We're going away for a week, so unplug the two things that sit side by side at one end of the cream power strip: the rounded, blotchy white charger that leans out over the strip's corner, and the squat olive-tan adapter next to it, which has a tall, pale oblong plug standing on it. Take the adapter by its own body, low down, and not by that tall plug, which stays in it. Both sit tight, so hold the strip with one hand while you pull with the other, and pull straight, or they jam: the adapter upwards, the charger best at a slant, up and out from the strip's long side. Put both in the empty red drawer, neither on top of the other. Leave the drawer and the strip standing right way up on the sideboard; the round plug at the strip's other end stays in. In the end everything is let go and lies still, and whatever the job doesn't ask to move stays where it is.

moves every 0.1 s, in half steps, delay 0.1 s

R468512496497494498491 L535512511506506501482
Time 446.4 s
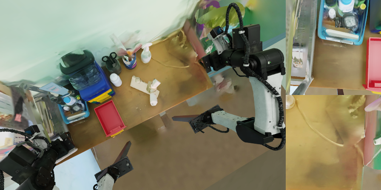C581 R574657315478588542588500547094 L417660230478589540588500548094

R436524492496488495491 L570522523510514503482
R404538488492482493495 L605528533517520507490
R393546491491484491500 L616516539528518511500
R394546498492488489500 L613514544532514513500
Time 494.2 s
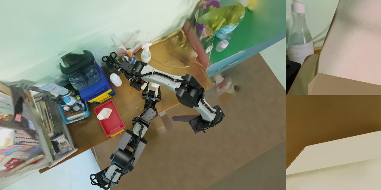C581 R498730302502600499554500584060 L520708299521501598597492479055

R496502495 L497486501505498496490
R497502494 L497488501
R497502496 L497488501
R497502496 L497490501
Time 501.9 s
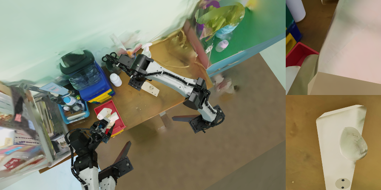C581 R499705300499600500553500585078 L460706247542560568584501446055

R501504503 L505502496
R501504503 L505502496
L505502496
L505502496
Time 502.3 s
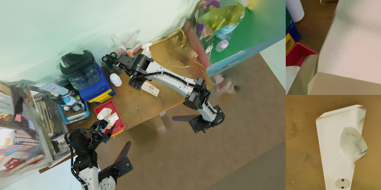C581 R499705300499600500553500585078 L460706246543560567584501446055

L499512493488504505490
L496522491481508510490
L492536489472512517490
L488548484467512523490
L489560478466512524490
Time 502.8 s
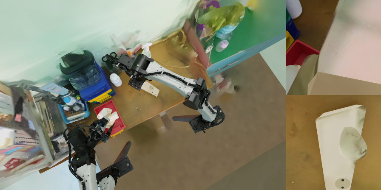C581 R499705300499600500553500585078 L459708247543565562582500443055

L493566476469512524490
L495566476473510519490
L496562482480506516490
L497554485484504512490
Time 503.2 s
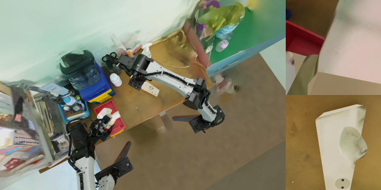C581 R499705300499600500553500585078 L457715246541575552579499439055

L500550488489504512490
L500546488491504511490
L501546489492504510490
L500538488493502508490
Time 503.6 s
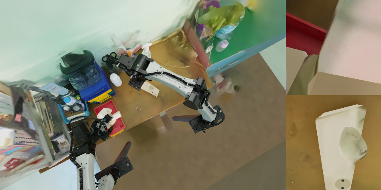C581 R499706300499600500553500585078 L457719245539578548579498438055

L501532489493502508490
L502526488494502506490
L502526488494502506490
L502526488494502506490
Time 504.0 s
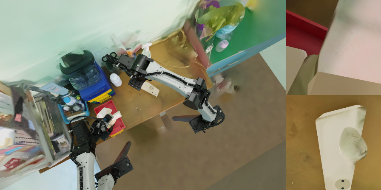C581 R499706300499600500553500585078 L457720245539579548578499438055

L502526488494502506490
L503526486494502506490
L503526486494502506490
L503526486494502506490
L503526486494502506490
L503526486494502506490
L502522488494502506490
L500512496
L498506499
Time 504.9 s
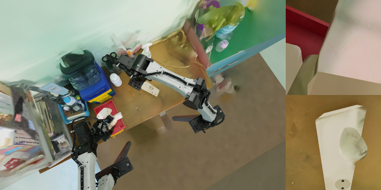C581 R499706300499600500553500585078 L457723244537581546578499437055

hold
hold
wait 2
L501510498
L501516498496500500490
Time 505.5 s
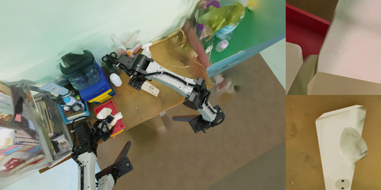C581 R499706300499600500553500585078 L457724244537581546578500437055

L501516498
L501508498
L502504497497500501514
L502504497497500501510
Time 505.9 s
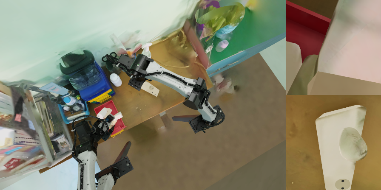C581 R499706300499600500553500585078 L457725244537581545578500437055

L502504497497500501509
L505506491
L503506490
L503506490
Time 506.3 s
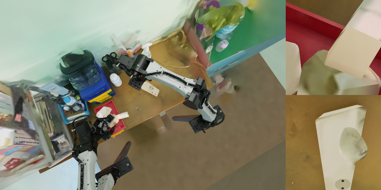C581 R499706300499600500553500585078 L457725245536581546577501437065

L499484486
L495462481
L489434475
L483408472497496498500
L480406466497494498500
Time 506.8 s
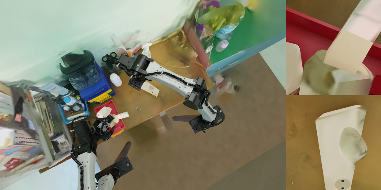C581 R499706300499600500553500585078 L456720245536581546577502436065

L483416456494492494500
L491430449490492492500
L495436451490492490500
L498440455492494489500
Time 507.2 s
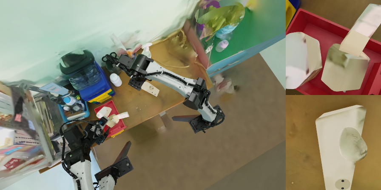C581 R499706300499600500553500585078 L451708242532581549579505439065

L499442461494494490500
L504448463497496489500
L507452467497498489500
L510462474497498489500
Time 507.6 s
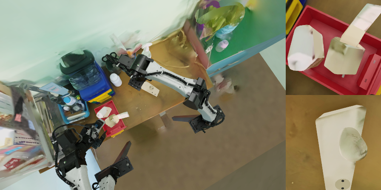C581 R499706300499600500553500585078 L449702239531582549581504442065

L512472479499498490500
L514478483499500490500
L511478483499498493500
L510478485499498493500
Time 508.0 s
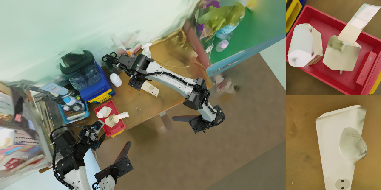C581 R499706300499600500553500585078 L449701237532582548581503442065

L510478487499498493500
L510480487499498493500
L510478487499498493500
L510480487499498493500
L510480487499498493500
L509478489499498493500
L509478489499498493500
L510478487499498493500
L509478489499498493500
L509478489499498493500
L515490497494504499500
L523502504488510505500
L527518513480518512500
L526532519471520518500
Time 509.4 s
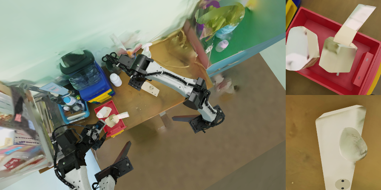C581 R499706300499600500553500585078 L452702238533583544578502437065

L519538524471518523500
L510538526474516527500
L504538525478512527500
L502538526481510526500
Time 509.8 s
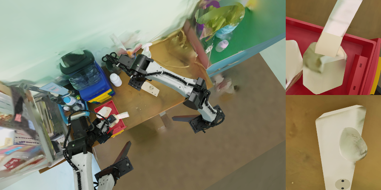C581 R499706300499600500553500585078 L458709241531591526566499425065

L497538521485506523500
L494538519488504518500
L490534515491500516500
L490534513495498513500
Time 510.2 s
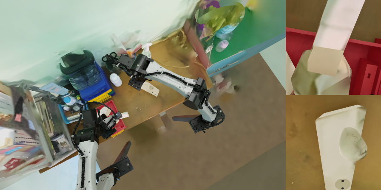C581 R499706300499600500553500585078 L460717244524596516560499420065

L493534505494496510500
L494534499493496508500
L495534493492494507500
L495532493493494505500
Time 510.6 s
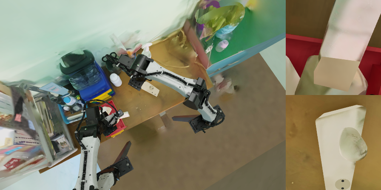C581 R499706300499600500553500585078 L459722246521597516558501418065

L495522493494494503500
L493514492494494503500
L494508490494494503500
L495508488494494503500
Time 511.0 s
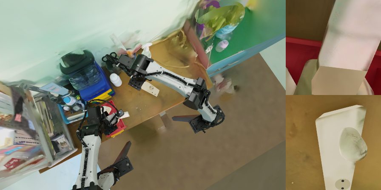C581 R499706300499600500553500585078 L459724247520597516558501418065

L495508488492494502500
L496508486492494502500
L496508486492494502500
L496508486492494502500
L496508486492494502500
L496508486492494502500
L496506486492494502500
L496506486492494502500
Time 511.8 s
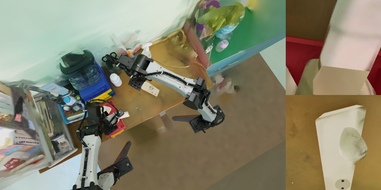C581 R499706300499600500553500585078 L459724247519597516558502419065

L498506487493496501500
L500506488493496501500
L500506488494496499500
L500504488494498499500
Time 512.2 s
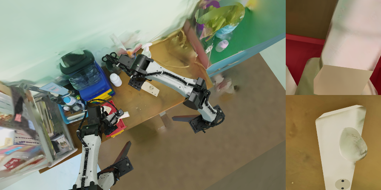C581 R499706300499600500553500585078 L459724247518597515559502419065

L500504488
L500504488
L500504488496498500460
L500504488496498500460
L499502490496498500460
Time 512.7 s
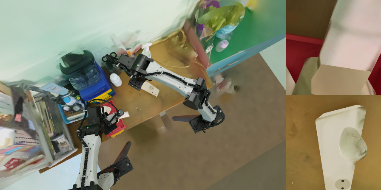C581 R499706300499600500553500585078 L459725246518597515559501419055

L499502490496498500460
L500502488496498500460
L499502490
L499502490
L499502490
L499502490
L499502490
L499502490
L500502491
L499502493
L499502493
L499502493
L499502493
L499502493
L499502493
L499502493
L499502493
L499502493
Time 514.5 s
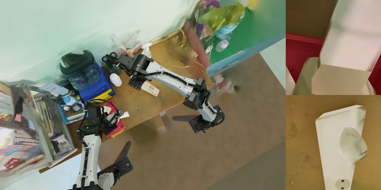C581 R499706300499600500553500585078 L459725246518597515559501420055

L499490493498488499490
L500478491499476497490
L500476491499462497490
L501474494501454498490
L501476503502450501490
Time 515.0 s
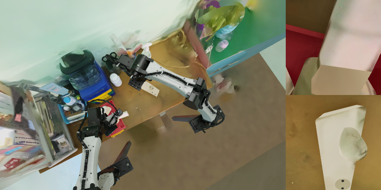C581 R499706300499600500553500585078 L459724245518597515569499427055

L502476508503448502490
L502480513505446503490
L498480515507444504490
L496480519508442502490
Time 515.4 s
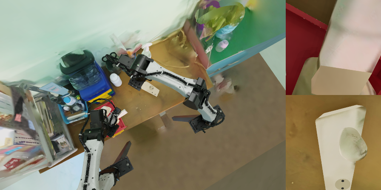C581 R499706300499600500553500585078 L460724243514598516584497446055

L497482521510442503490
L496484520510442503490
L496484520509444505490
L494486519509448505490
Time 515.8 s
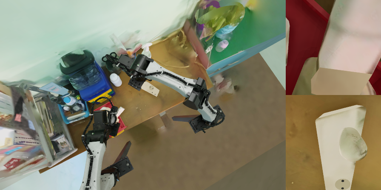C581 R499706300499600500553500585078 L461723242509598517595497470055

L492488518509450505490
L489494519508458507490
L490500517505462507490
L489504517503472506490
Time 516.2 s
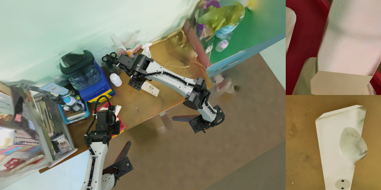C581 R499706300499600500553500585078 L461724242505598518600497491055

L489510517501478507490
L487510516501484507490
L488508514501490507490
L490504515503494506490
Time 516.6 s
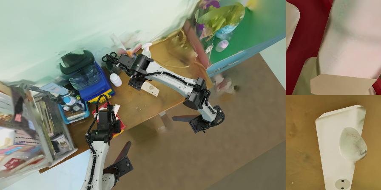C581 R499706300499600500553500585078 L461724243502598517600497501055

L490504513503496506490
L490504513503498506490
L490504513503500506490
L490504513503500506490
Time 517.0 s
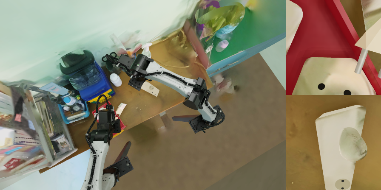C581 R499706300499600500553500585078 L461724243502598518600497503055

L490504513503500506490
L490504513503500506490
L490504513503500506490
L490504513503500506490
L490502513503500506490
L490502513503500506490
L487494511503500506490
L482486508503500506490
L478472502503500506490
L477458496502502505490
L478444495503504506490
L485428494505508503490
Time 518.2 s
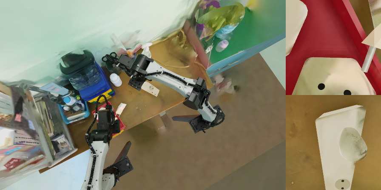C581 R499706300499600500553500585078 L460724242500599516600499504055

L498416503511514501490
L505410512514518499490
L508416511513518498490
L510422510511520497490
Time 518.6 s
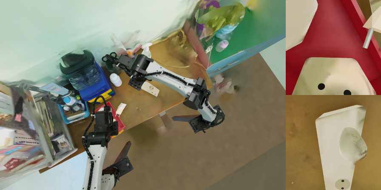C581 R499706300499600500553500585078 L458718240499599516600501501055

L511430509511518497490
L513432510511518497490
L513442510511516497490
L511448513512512495490
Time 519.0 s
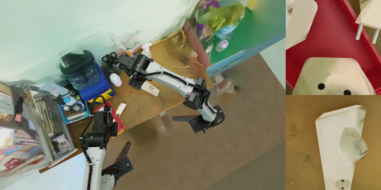C581 R499706300499600500553500585078 L458713240499599515600502497055

L509454512512510495490
L510456515514510496490
L509456517515508494490
L511456517515508494490
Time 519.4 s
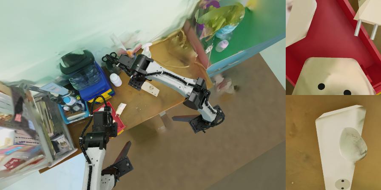C581 R499706300499600500553500585078 L458712239499599514600502496055

L511456517515508494490
L511456517515508494490
L509456517515508494490
L511456517515508494490
L507462516514508496490
L508470511509506496490
L508474511509506496490
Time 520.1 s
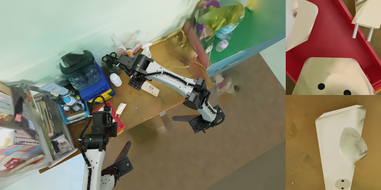C581 R499706300499600500553500585078 L458710240499599517600502494055

L508474511509506496490
L508474511509506496490
L508474511509504496490
L508474511509504496490
L508474511509504496490
L508474511509504496490
L508474511509504496490
L508476511509504496490
L508484507505504496490
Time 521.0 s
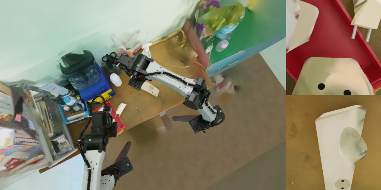C581 R499706300499600501553500585078 L458708241499598519600502494055

L507494504
L506498501
L506500501
L506500501
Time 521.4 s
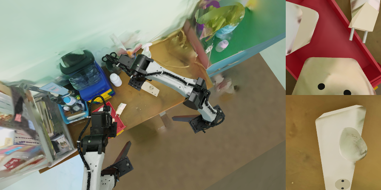C581 R499706300499600501553500585078 L459707241499598521600502493055

L505500503
L505500503
L505500503
L505500503
L505500503
L505502503
L503502502
hold
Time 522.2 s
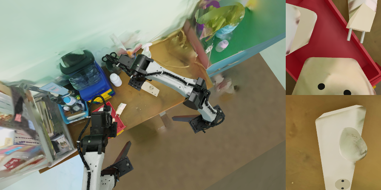C581 R499706300499600501553500585078 L459707241500598521600501492055

hold
hold
hold
R496498482503484502475 L492496482500496500490
R493496467505468503475 L483490461502490501490
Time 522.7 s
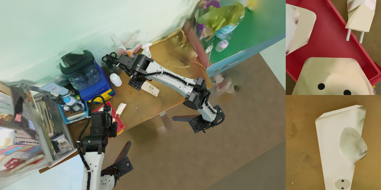C581 R499706300499600500553500585072 L459707241501598521600501492055

R488490448509448505486 L474482435503486499490
R477474435512432511500 L467480415503482499490
R469466428515424515500 L466488408498480499490
R467468431515420518500 L473496409494482499490
